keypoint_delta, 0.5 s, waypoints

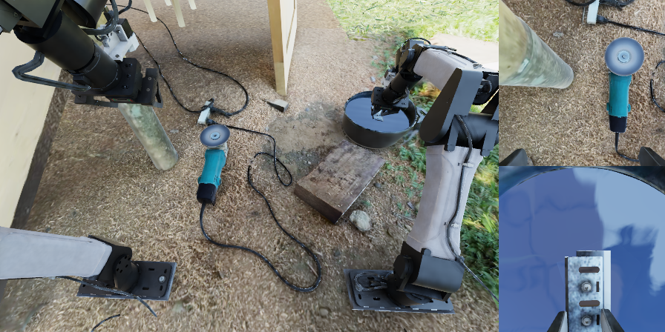R 448 490 609, 9 94 33, 97 0 -25, 28. L -236 253 363, 2 88 47, 100 1 -6, 92. Camera 586, -2 79 61, 100 2 0

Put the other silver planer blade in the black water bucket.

R507506502510499500490499506 L500500500
